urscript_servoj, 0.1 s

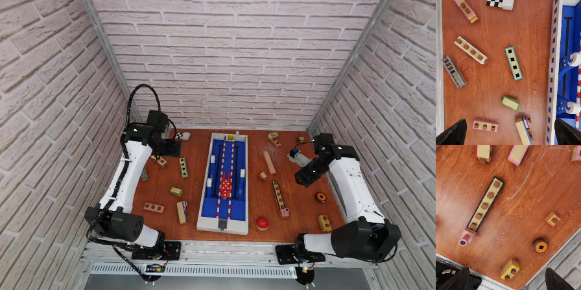R joints -9 79 80 -80 -1 -42, 262 -324 210, 20 1 -98, 60 -79 11, 73. L joints -8 85 99 -78 -3 -7, 331 270 284, 43 0 -90, -1 -100 -1, 91. Camera -118 50 890, 63 1 -78, 2 -100 1
servoj([-0.1573, 1.3737, 1.3983, -1.3879, -0.0220, -0.7354]) # right
rq_move(50) # right
servoj([-0.1360, 1.4921, 1.7338, -1.3550, -0.0576, -0.1140]) # left
rq_move(0) # left

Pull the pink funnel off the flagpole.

servoj([-0.0199, 1.2967, 1.2257, -1.3714, 0.0902, -0.9317]) # right
rq_move(140) # right
